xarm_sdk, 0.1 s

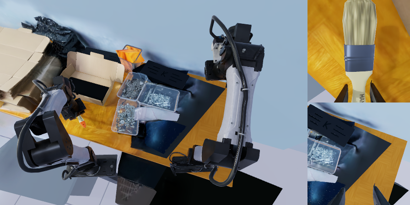R 278 -278 301, 48 -2 -88, 1 -100 3, 36. L 238 320 51, 11 10 -99, 58 -82 -2, 28. Camera -132 -41 827, 49 -2 -87, -3 -100 0
right.set_servo_cartesian([278.5, -277.8, 301.4, 178.3, -28.6, 1.5])
right.set_gripper_position(331)
left.set_servo_cartesian([237.6, 320.2, 51.2, -178.9, -8.2, 35.1])
left.set_gripper_position(258)

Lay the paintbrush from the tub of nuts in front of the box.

right.set_servo_cartesian([278.5, -277.8, 301.6, 178.3, -28.6, 1.6])
right.set_gripper_position(329)
left.set_servo_cartesian([238.0, 326.4, 37.8, -179.5, -8.0, 34.5])
left.set_gripper_position(5)
